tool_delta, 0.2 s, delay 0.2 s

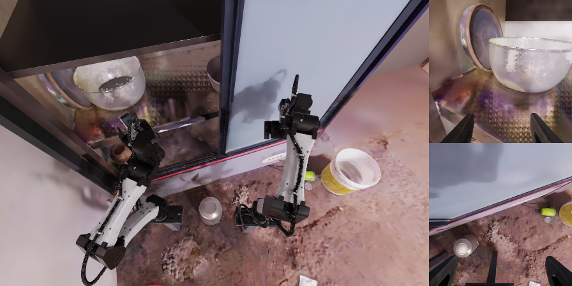R 256 633 437, 3 87 49, 100 -1 -4, 94. L -324 562 422, -71 0 70, 70 -2 71, 59. Camera 1393, 0 85 52, 100 0 0

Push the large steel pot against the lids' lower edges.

R500500500500500500501 L495515496490499505501
